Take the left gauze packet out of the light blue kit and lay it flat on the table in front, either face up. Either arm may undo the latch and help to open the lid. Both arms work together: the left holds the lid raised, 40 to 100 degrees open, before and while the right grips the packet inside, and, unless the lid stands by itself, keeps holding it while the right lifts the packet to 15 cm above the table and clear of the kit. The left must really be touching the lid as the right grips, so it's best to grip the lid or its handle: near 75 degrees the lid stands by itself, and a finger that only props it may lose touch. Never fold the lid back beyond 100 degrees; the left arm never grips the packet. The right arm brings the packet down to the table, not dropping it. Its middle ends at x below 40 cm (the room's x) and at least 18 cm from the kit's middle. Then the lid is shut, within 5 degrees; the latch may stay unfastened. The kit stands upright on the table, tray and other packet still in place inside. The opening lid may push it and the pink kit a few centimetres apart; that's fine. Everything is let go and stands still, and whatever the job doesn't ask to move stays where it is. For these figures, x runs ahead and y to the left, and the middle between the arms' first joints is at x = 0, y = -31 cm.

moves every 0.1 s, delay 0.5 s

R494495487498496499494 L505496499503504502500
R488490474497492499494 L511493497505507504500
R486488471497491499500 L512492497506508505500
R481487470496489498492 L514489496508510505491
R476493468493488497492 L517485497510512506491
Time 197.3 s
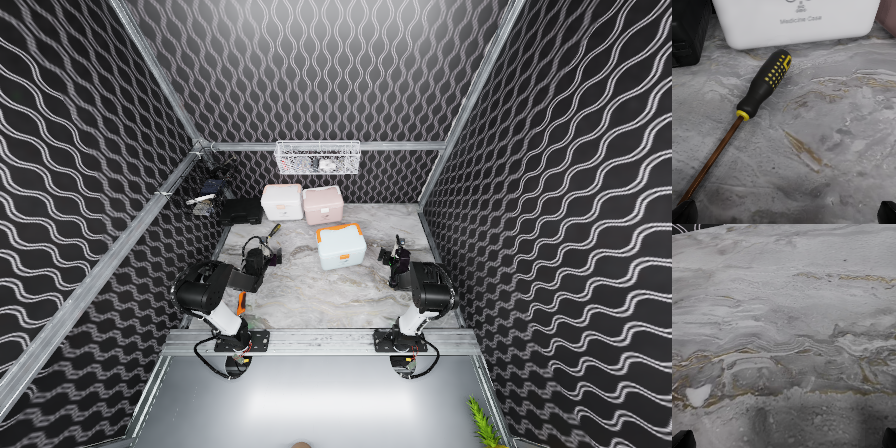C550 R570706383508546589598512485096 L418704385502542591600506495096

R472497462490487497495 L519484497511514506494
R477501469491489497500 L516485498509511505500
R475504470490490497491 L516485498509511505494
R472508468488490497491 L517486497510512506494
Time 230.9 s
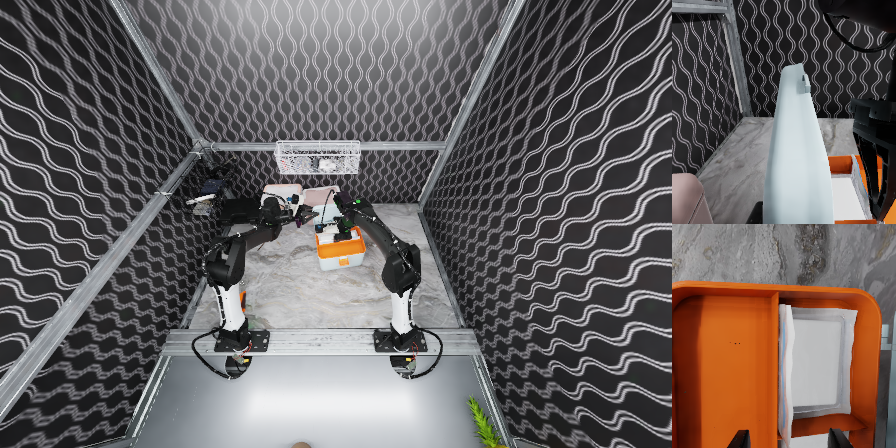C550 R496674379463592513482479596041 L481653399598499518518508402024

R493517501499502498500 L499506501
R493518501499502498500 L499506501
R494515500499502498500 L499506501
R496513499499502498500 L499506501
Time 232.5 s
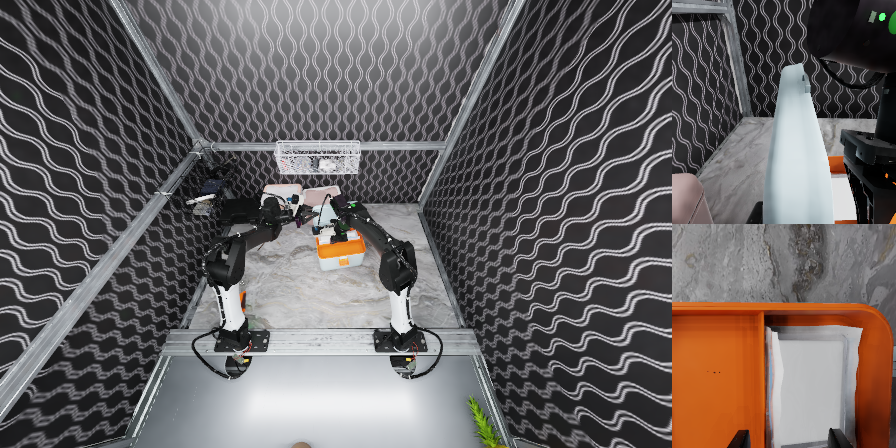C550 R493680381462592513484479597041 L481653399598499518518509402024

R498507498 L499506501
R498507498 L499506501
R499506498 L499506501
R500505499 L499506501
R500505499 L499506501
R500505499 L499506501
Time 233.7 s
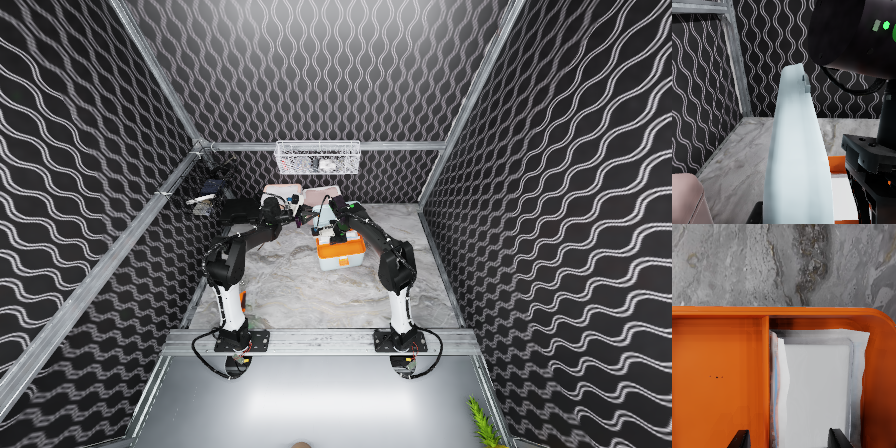C550 R492681381463592513483480597041 L481653399598499518518509402024

R500501500500501500460 L499506501
R500500500500500501460 L499506501
R500500500500500501482 L499506501
L499506501
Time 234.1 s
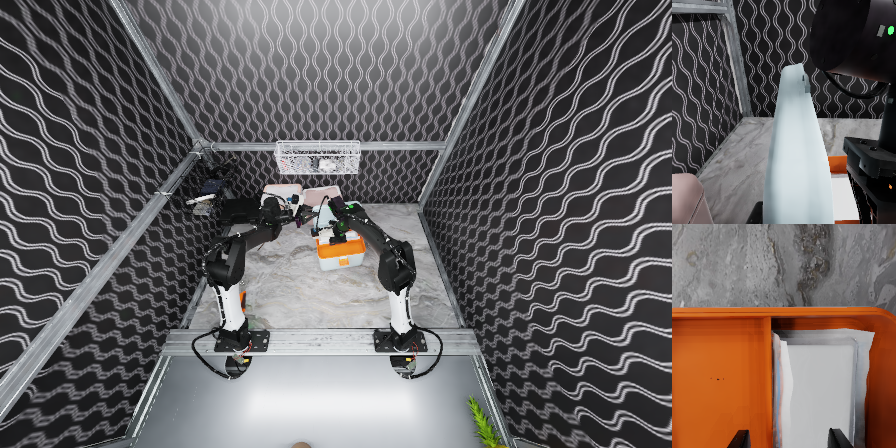C550 R492682380464593513484480597041 L481653399598499518518509402024

L499506501
L499506501
R499499501 L499506501
L499506501
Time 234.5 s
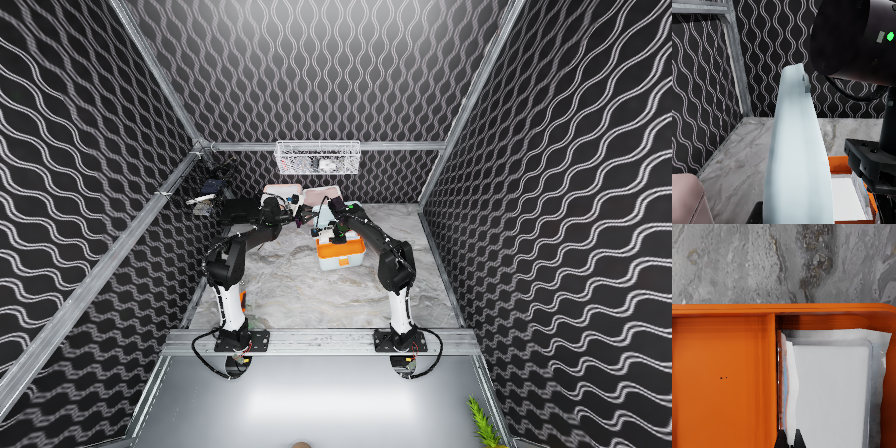C550 R492682380465593512485481597002 L481653399598499518518509402024

R500498500 L499506501
R500498500 L499506501
L499506501
R500498500 L499506501
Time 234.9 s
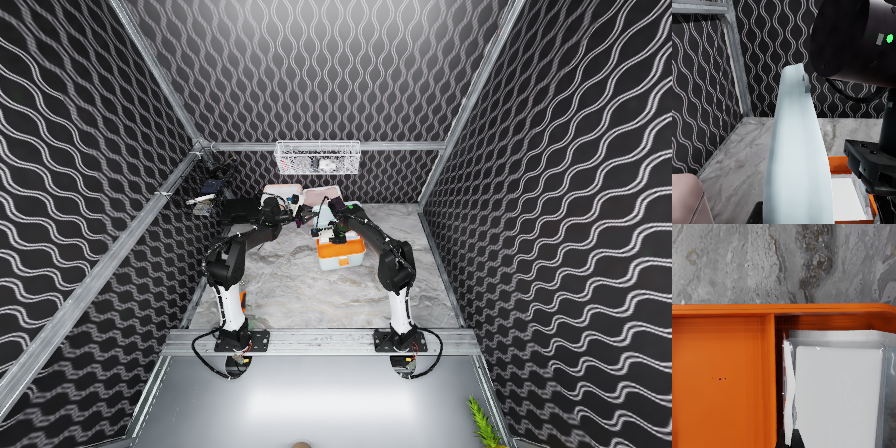C550 R492683380465593513485481597001 L481653399598499518518509402024

R500498500 L499506501
R500498500 L499506501
R500498500 L499506501
R500498500 L499506501
L499506501
R500498500 L499506501
L499506501
R500498500 L499506501
R500498500 L499506501
R499498499 L499506501
R499498499 L499506501
R499498499 L499506501
R500498499 L499506501
R499498499 L499506501
R499498499 L499506501
R499498499 L499506501
R500498500 L499506501
R500498500 L499506501
L499506501
R499483500504500501507 L499506501
R499468501508500501500 L499506501
R499448501512500502500 L499506501
R500429501517500503500 L499506501
R501417494521500504500 L499506501
R502413490523500504500 L500506501
R504425486520501503500 L500506500
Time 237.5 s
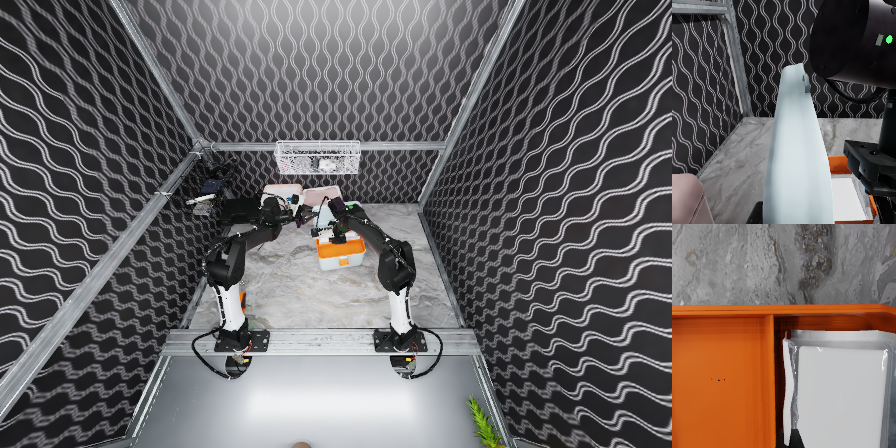C550 R492682380464593513485481597001 L481653399598499518518509402024

R506440486516501501500 L500506501497500501500
R507466491509502499500 L500506501497500501500
R507482496505503498500 L500506501497499501500
R506490499504503498500 L500506501
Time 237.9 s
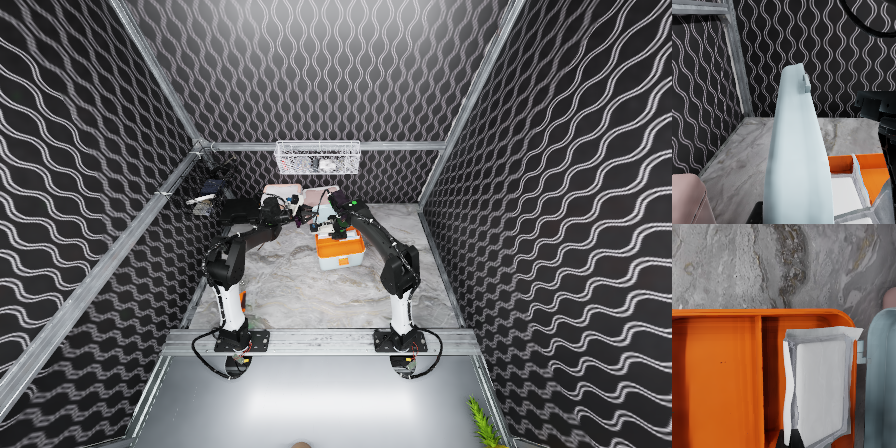C550 R492664379461588525485467593001 L480653399598499518518510402024

R505491500503502498500 L500506501
R503491500504502499500 L500506501
R503490500504502499500 L500506501
R503490501504502499500 L500506501
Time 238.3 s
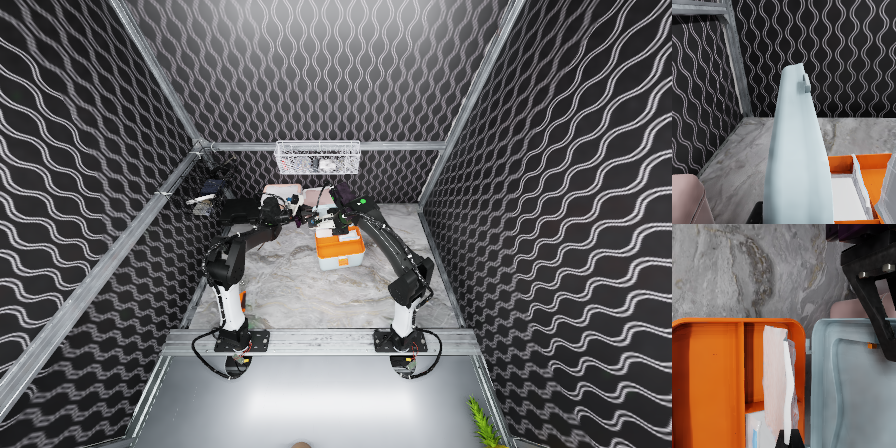C550 R492651376458584534485457589001 L480653399598500518518510402024

R502490500504502500500 L500506501
R502490500504502500500 L500506501
R502490500504502500500 L500506501
R502490500504502500500 L500506501
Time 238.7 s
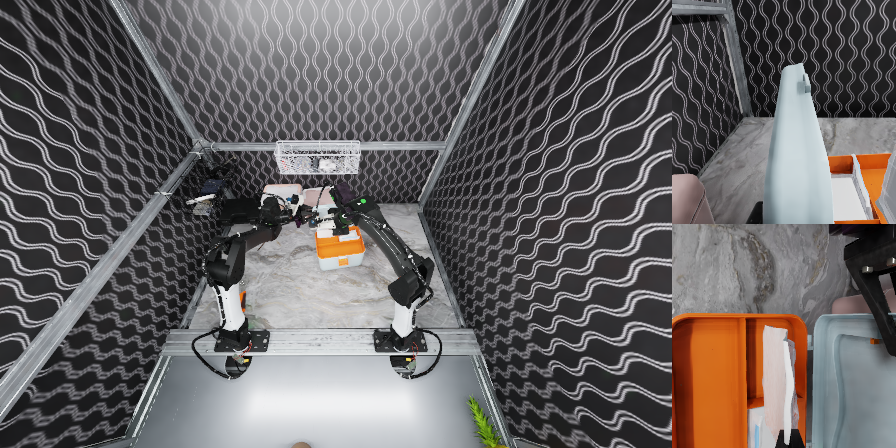C550 R492651375459585534484457589001 L480653399598500518518510402024

R502490500504502500500 L500506501
R502490500504502500500 L500506501
R502490500503502500500 L500506501
R502491501503501500500 L500506501
R502493501 L500506501
R501495501 L500506501
R501495501 L500506501
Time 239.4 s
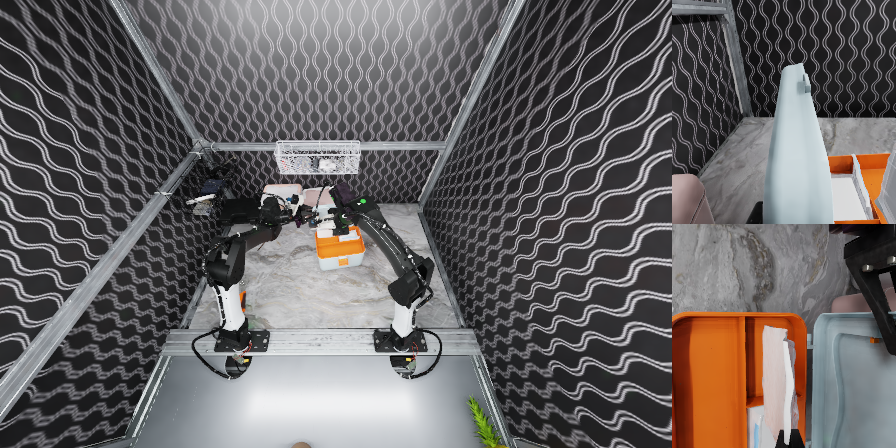C550 R492651375460585535484457589001 L480653399598500518518510402024

R501495501 L500506501
R500495501 L500506501
R500495501 L500506501
R500495501 L500506501
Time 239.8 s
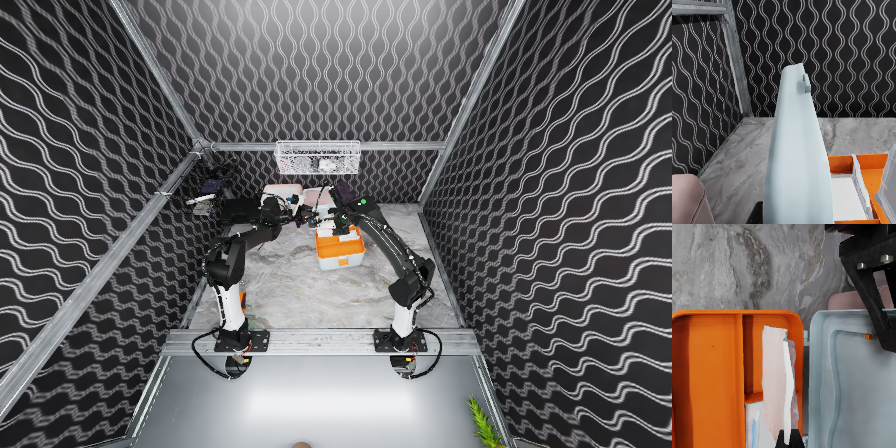C550 R493650375461585536485455588001 L480653399598500518518510402024

R500495501 L500506501
R500495500 L500506501
R500495500 L500506501
R500495500 L500506501
R500496500 L500506501
R500496500 L500506501
R500497500 L500506501
R500497500 L500506501
R500498500 L500506501
L500506501
L500506501
R513499491502505500500 L500506501
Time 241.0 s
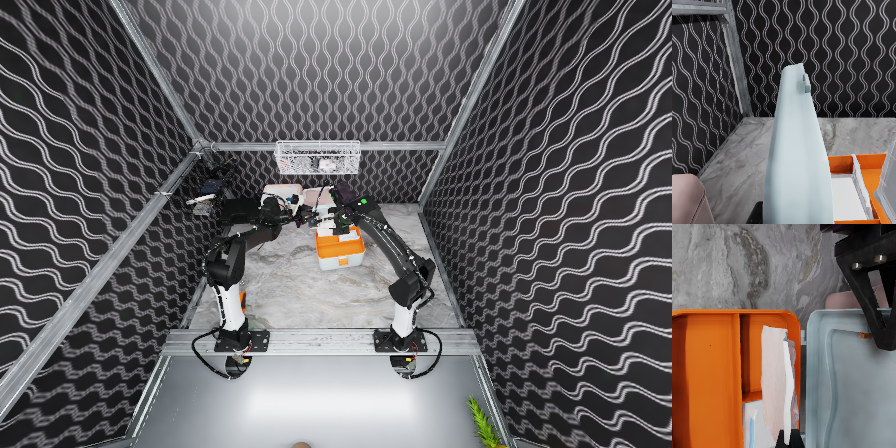C550 R493649376461584537485455588001 L480653399598500518518510402024

R526500483504511500500 L500506501
R525500483503510500500 L500506501
R526496485506512500500 L500506501497499501500
R526498489507514500500 L500506501
R531509485504516498500 L500506501
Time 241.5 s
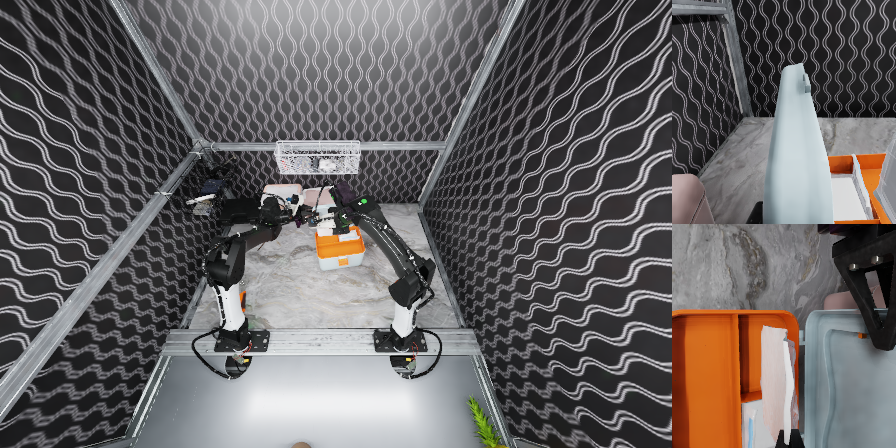C550 R493649375461584538486454588001 L480653399598500518518510402024

R534507483505518499500 L500506501
R536503484507518499500 L500506501
R535503484507518499500 L500506501
R536503484507518499500 L500506501
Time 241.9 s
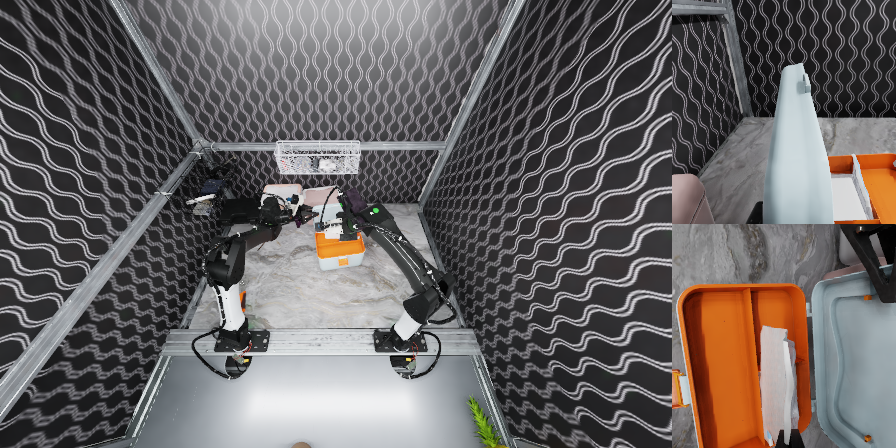C550 R503647367466582546495450586001 L480653399598500518518510402024

R536505484506519499500 L500506501
R536507484505519498500 L500506501
R536511484505519498500 L500506501
R537517483505520497500 L500506501
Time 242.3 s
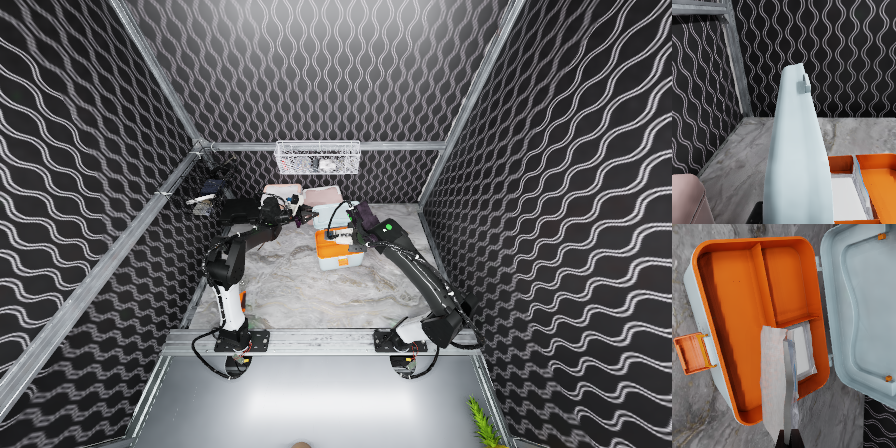C550 R512648360473581553505446584001 L480653399598500518518510402024

R537522483504519497500 L500506501
R532530487504518497500 L500506501
R527537491504516497500 L500506501
R522541494503515498500 L500506501
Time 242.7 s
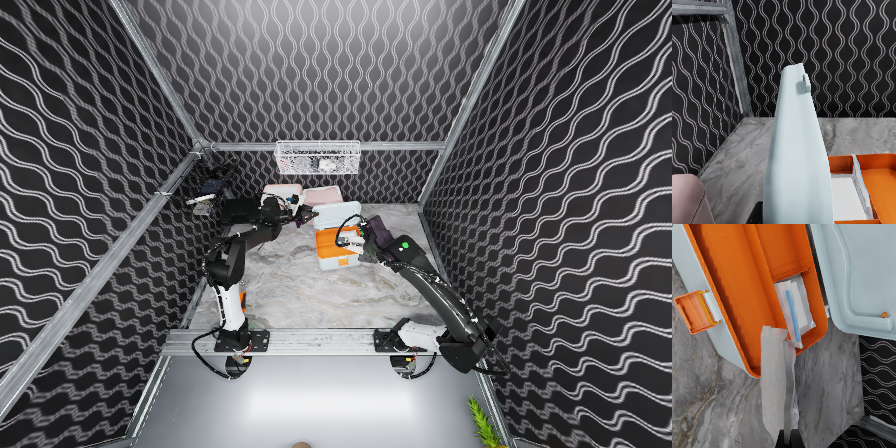C550 R524647352484575564520439577001 L480653399598500518518510402024

R515542499504513499500 L500506501
R510541502505511500500 L500506501
R507542504505510500500 L500506501
R506542505505509500500 L500506501
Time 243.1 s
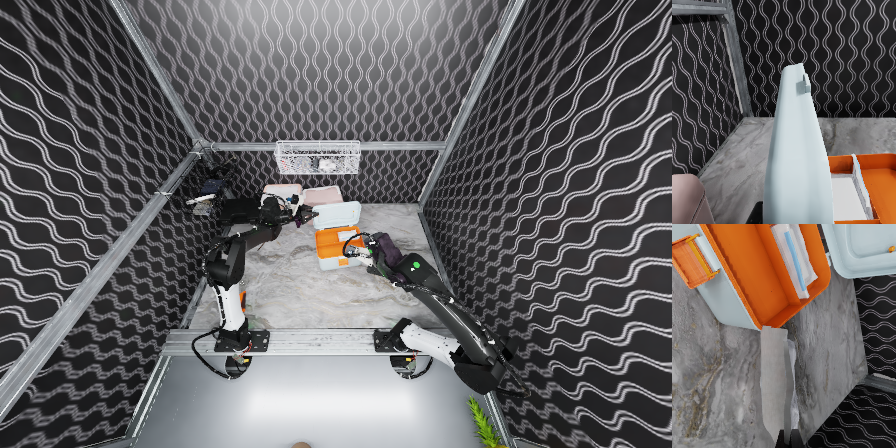C550 R535655344496573568530436571001 L480653399598500518518510402024

R505541505506509501500 L500506501
R504541504506509501500 L500506501
R498538497506508501500 L500506501
R493535490506507501500 L500506501
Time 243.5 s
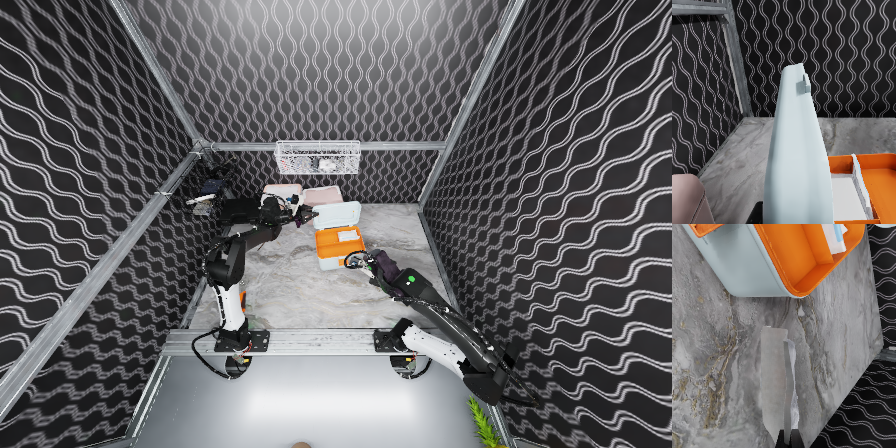C550 R539669341504573568534435568001 L480653399598500518518510402024

R492525491505506501500 L500506501
R491521486504507501500 L500506501
R489519481504508501500 L500506501
R492517482503507500500 L500506501
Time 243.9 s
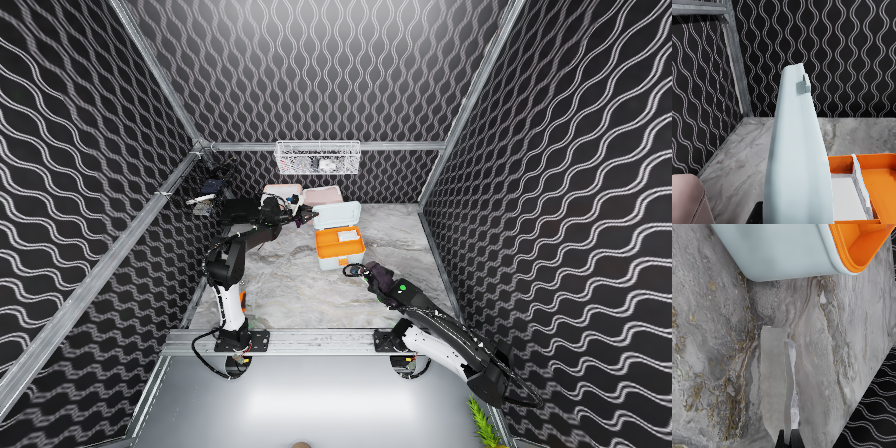C550 R541683340508572569537433565001 L480653399598500518518510402024

R497521480502508498500 L500506501
R500523479502509497500 L500506501
R498525477503507497500 L500506501
R499527479503507497500 L500506501
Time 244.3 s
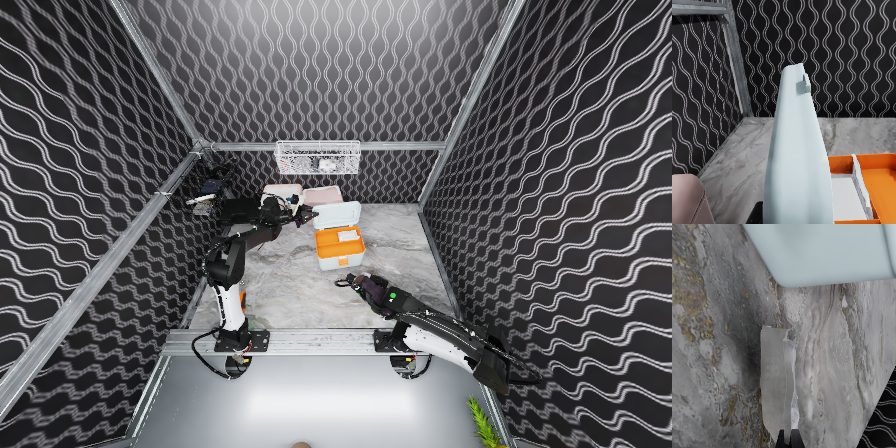C550 R533689335505569572538432563001 L480653399598500518518510402024

R504526485503508498500 L500506501
R505525489503508498500 L500506501
R507523492504507498500 L500506501
R505522494504505498500 L500506501
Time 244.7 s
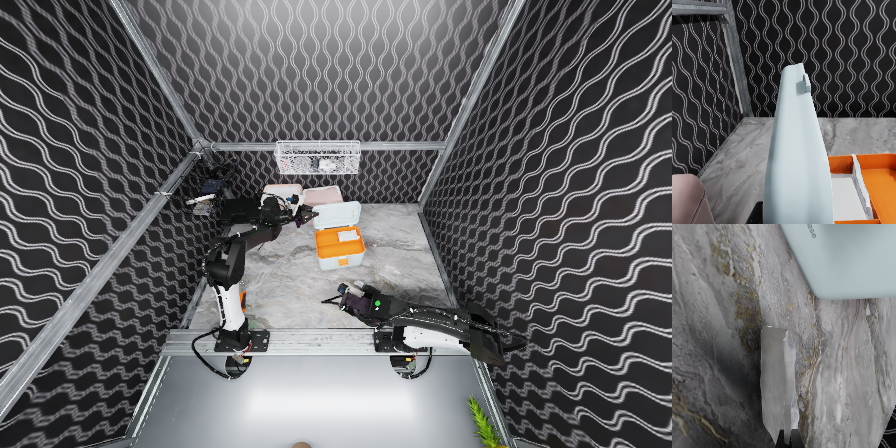C550 R527696327505570571538433564001 L480653399598500518518510402024

R506516498504504498500 L500506501
R507509502504503498500 L500506501
R508504504504502498530 L500506501497499501528
R510503504504501497530 L500506501497499501528
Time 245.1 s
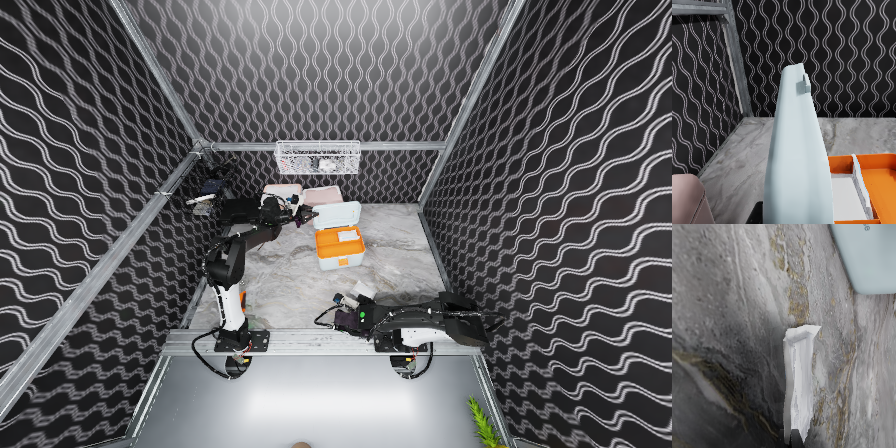C550 R525703322508571570540433563001 L480653399598500518518510402024

R511503504504501495518 L500502500498499500517
R511502504504501495500 L503491496
R510501504504501495500 L504485495504501498500
R510501504504501495500 L504484495504501498500
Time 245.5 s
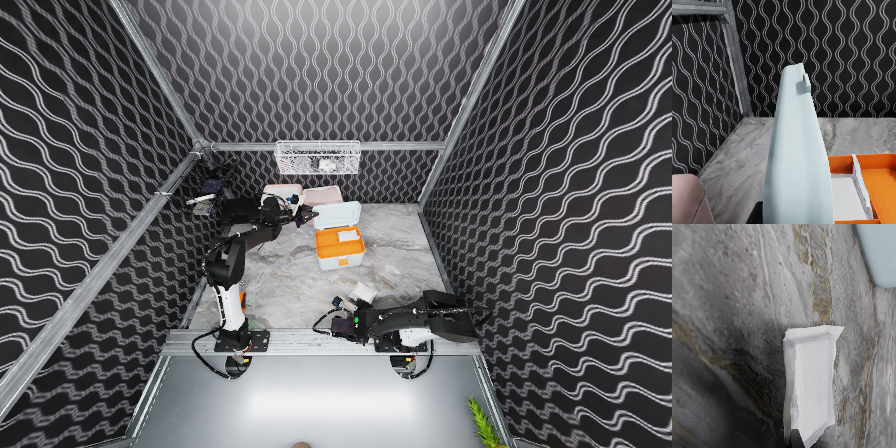C550 R524707320509571570544434561013 L480654400598500518518509402035

R509490495504501495500 L505484489510501499500
R508479487504500495500 L506484482516501501500
R507465485503501494500 L508484476521501502500
R510457488503503495500 L509478472526502502500
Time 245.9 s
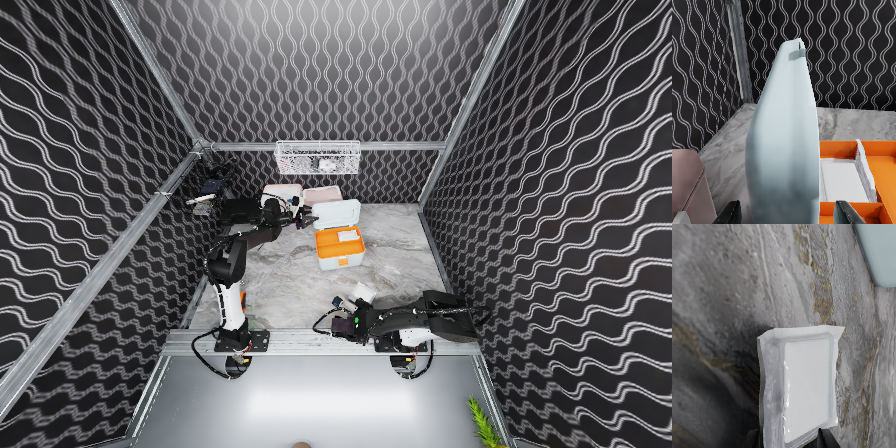C550 R524707320508571570544434561030 L479659401598503519519504402051

R516460493503504493500 L509468472527502501500
R520460494503503491500 L511466469531503501500
R520460495502503490500 L513468467533503501500
R518470497502502490500 L512469473529503500500
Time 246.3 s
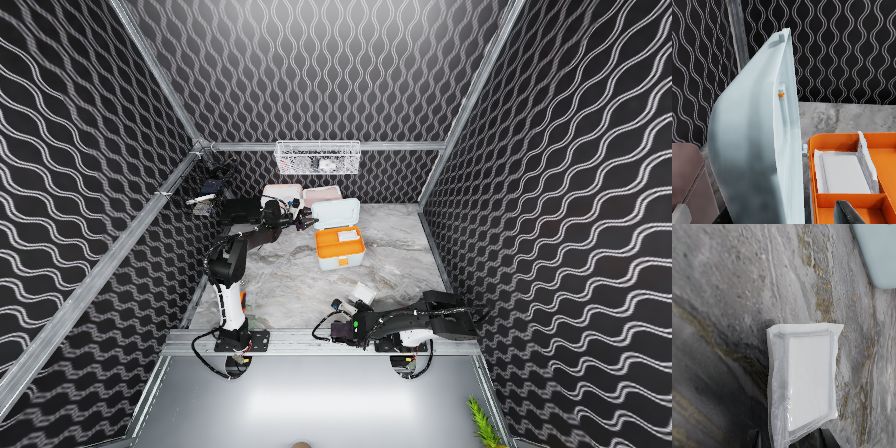C550 R521702316506570571543434562030 L479664400598505521520508402051

R518482500502502491500 L511471473530503500500
R519494502502502490500 L510473472532503500500
R516498503502502491500 L510476469535502501495
R512499502502501493500 L511477468537502501495
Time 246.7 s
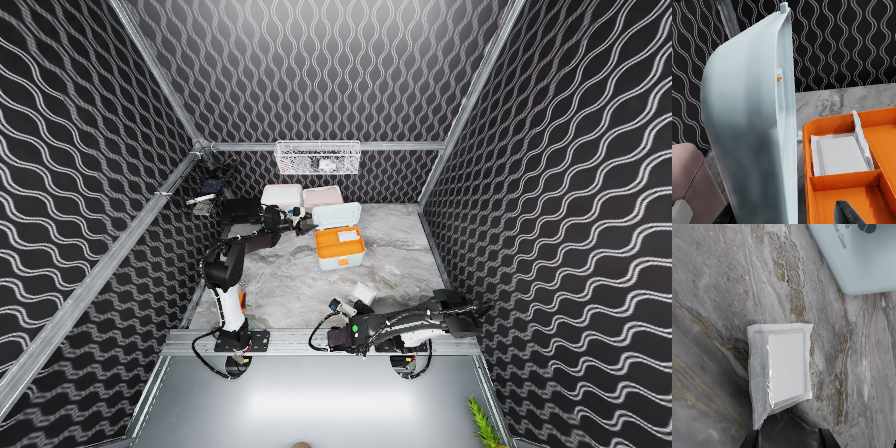C550 R520689312505570572546434560030 L479665394597506521519527405052

R510499502502501493500 L511479469538502501495
R509499502502500494500 L510481471539502501500
R509499502502500494500 L509481473539502501500
R509499502502500494500 L509480475540502501500
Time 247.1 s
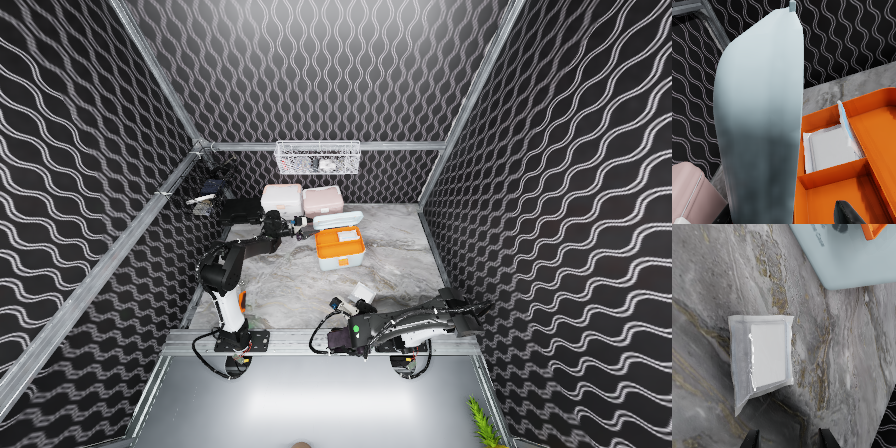C550 R522685312508569572545433559030 L480667387598507521515546412050

R509499502502500494500 L509480476541502501500
R509499502502500494500 L510481477541503500500
R509499502502500494500 L510485478540503500495
R509499503502501494500 L510493478537503501495
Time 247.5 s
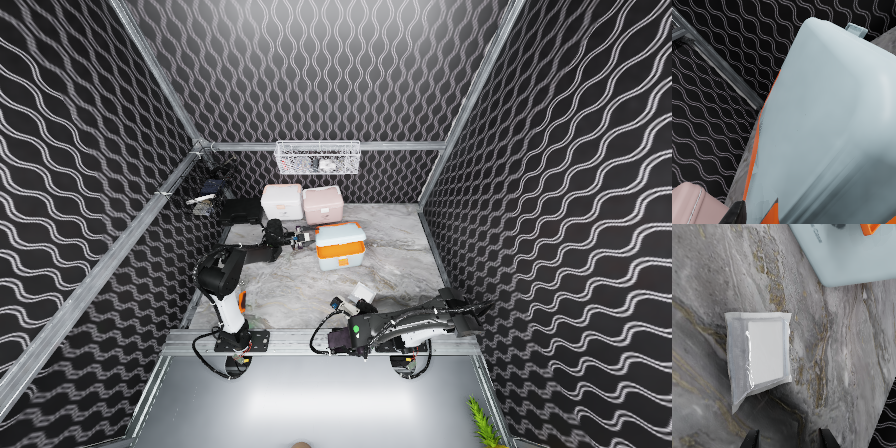C550 R523685312508569572545433559030 L482673380598508520510567426046

R509499503502501494500 L509497481532503501495
R508500502501501494500 L509501483527503501500
R507500502501500495500 L498499485518503501500
R507500502501500495500 L487498484510502500500
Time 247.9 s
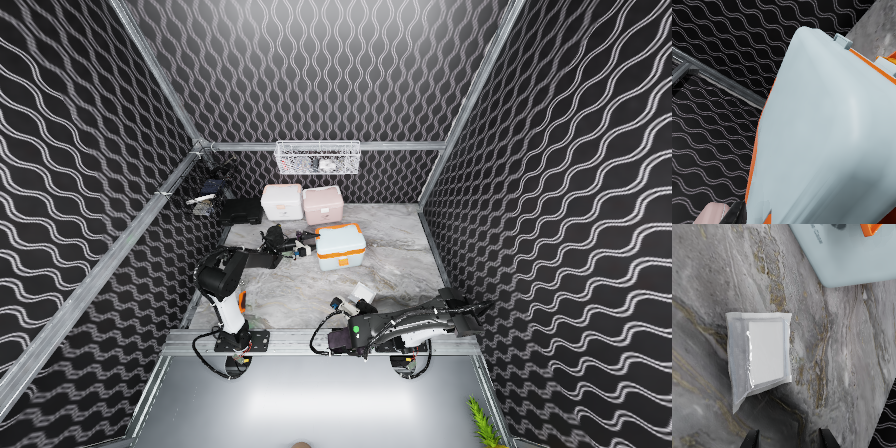C550 R522685312508569572545433559030 L483675375598506521505587452044

R506500502501500495500 L478495484503503500500
R506500502501500495500 L475493483499503500500
R506500502501500495500 L481489485499504499500
R506500502501500495500 L487483486500504498500
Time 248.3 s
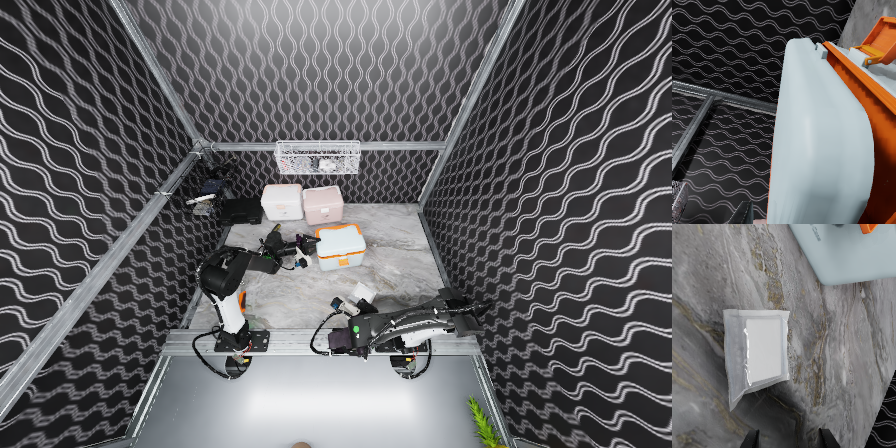C550 R523685312509569572544433559030 L483675372598502521503597477039

R506500502501500495500 L492474486503505497500
R506500502501500495500 L493471487504505497500
R504500502501500496500 L494471487504504497500
R503501501501500497500 L495475488503504498500
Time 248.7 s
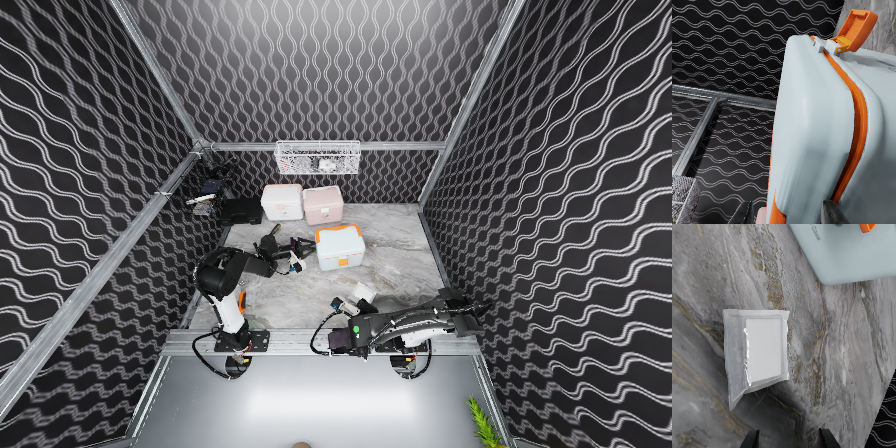C550 R523685312509569572544433559030 L475679370597504523501598479038

R502501501 L496477488503504498500
L496477489503504498500
R501501501 L496477489503504498500
R501501501 L498478489504503498500
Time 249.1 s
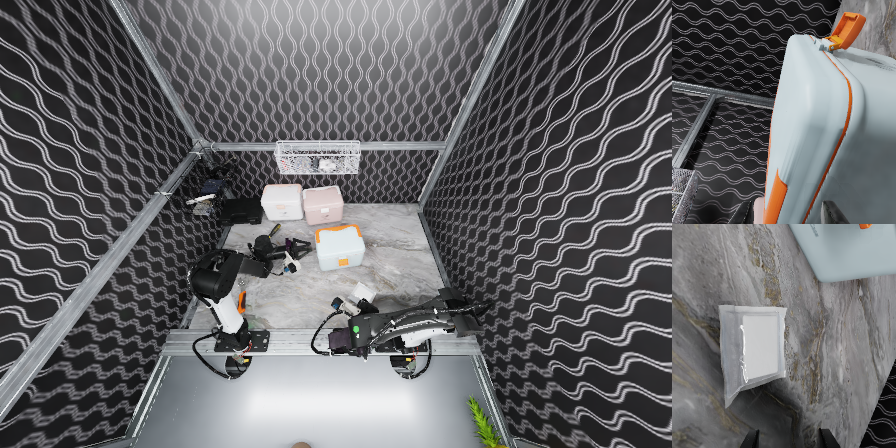C550 R524685312510568572543431559030 L471677369597503522501598479038

R501501501 L500480489504503498500
R501501501 L502481490504503498500
R501501501 L503482490504503498500
L503481491504503498500
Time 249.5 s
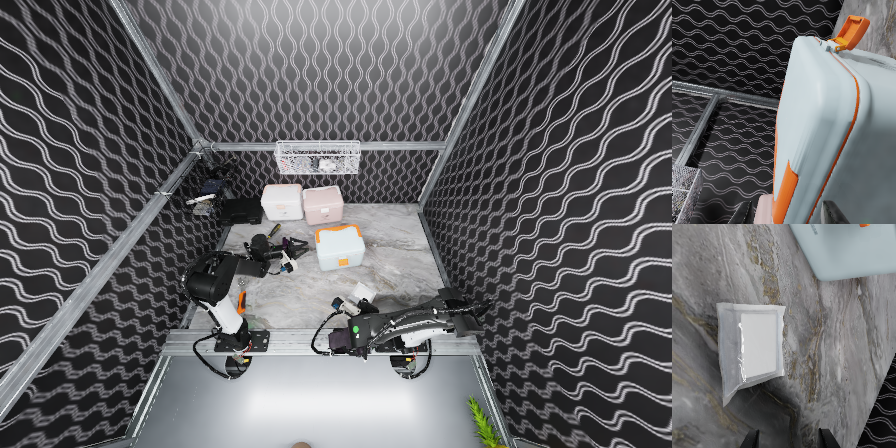C550 R524685312511568572542431559030 L469675368598504522501598478038

L503481491504503498500
L503481491504503497500
L503480491504503497500
L503480492505503497500
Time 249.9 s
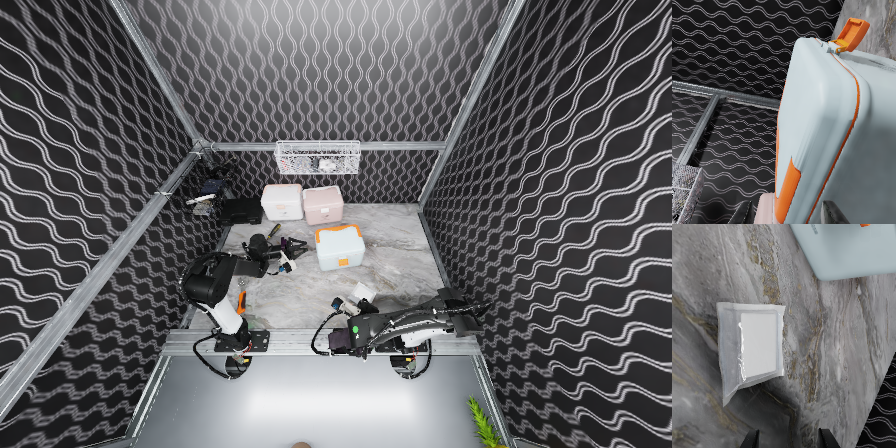C550 R524685312511568572542431559030 L468675368598504521501598478038

L503480492504503497500
L503480492504503497500
L503480492504503498500
L503480492504503498500
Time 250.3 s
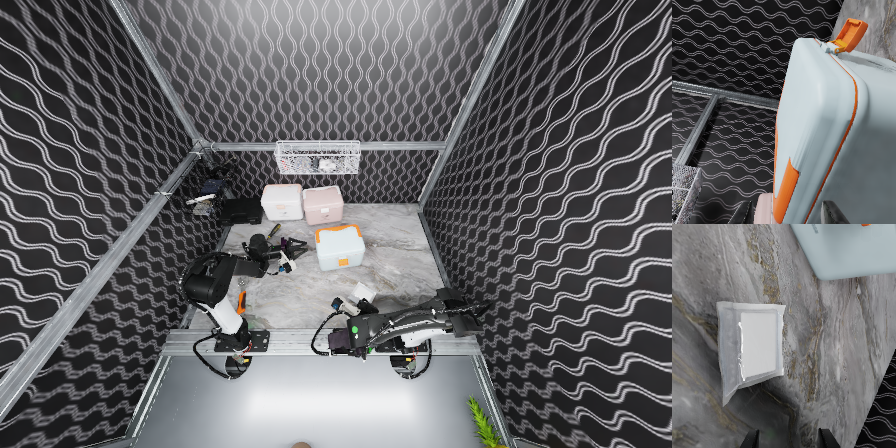C550 R524685312512568572541431559030 L468675368598504521501598478038

L503480492504503498500
L503480493505503497500
L503479493505503497500
L502481494504502498500
L502484494503502498500
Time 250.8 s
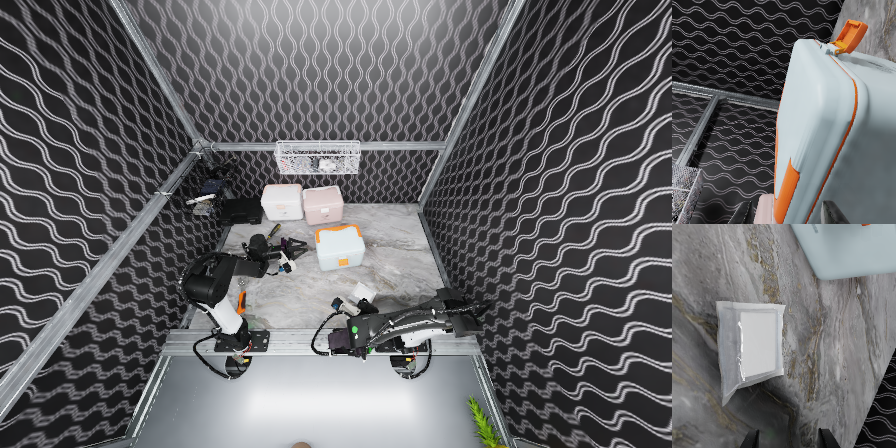C550 R525685312512568572541430559030 L468675368598504521501598478038

L502484495503502498500
L502486495503502498500
L502487495503502498500
L502487495503501498500
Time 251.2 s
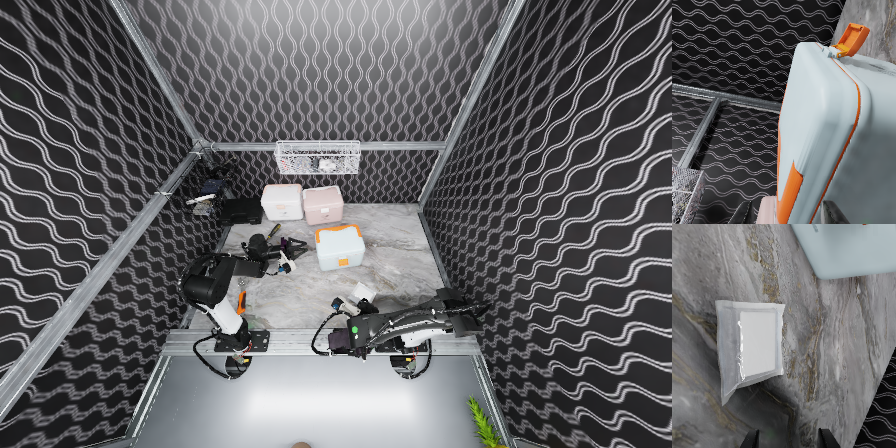C550 R525685312512568572541430559030 L468674367598503520501598479038

L502487496503501498500
L502487496503501498500
L502487496503501498500
L502487496503501498500
L502487496503501498500
L502488496502501498500
L502491496
L502496497
L502499497
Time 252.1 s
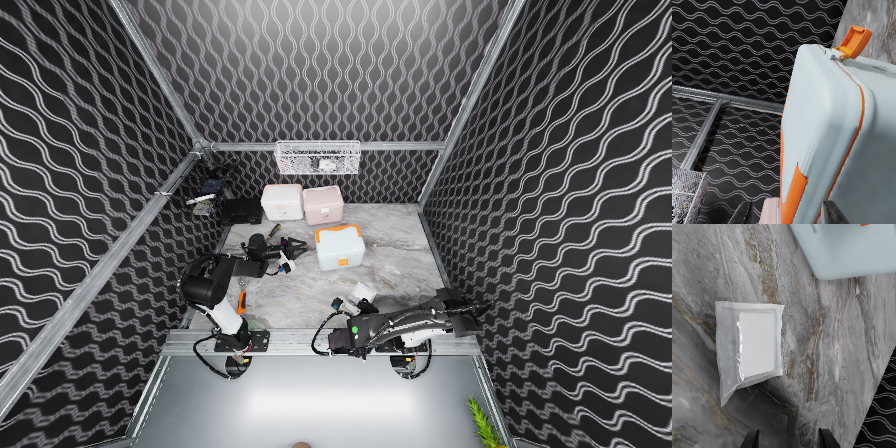C550 R525685312512568573541430558030 L468673367598503520501598480038

L502500498
L502500498
L502500498
L502500498
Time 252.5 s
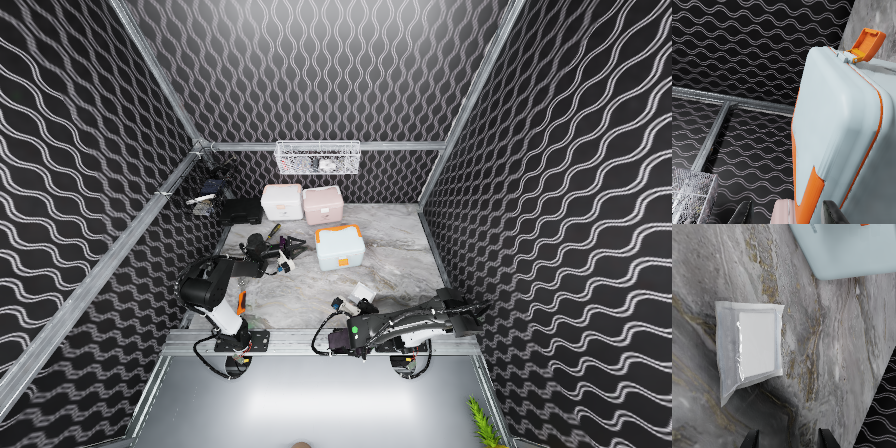C550 R525685312512568573541430558030 L468670366598501520503598482038

L502500498
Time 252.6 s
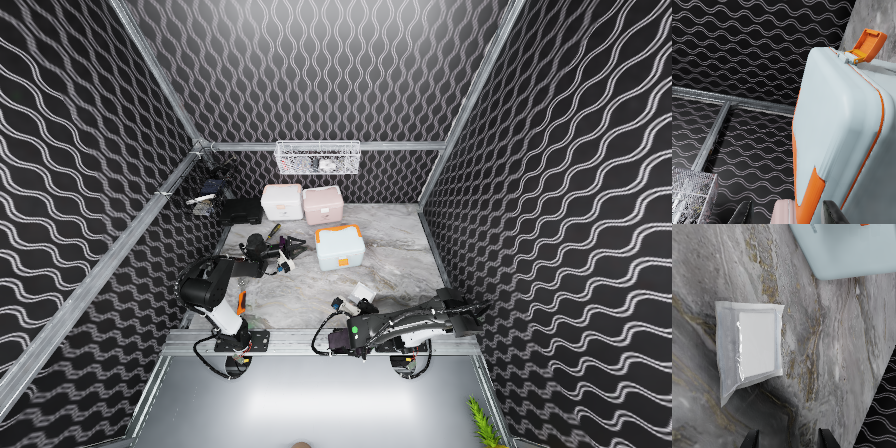C550 R525685312512568573541430558030 L468670366598501520503598482038

done
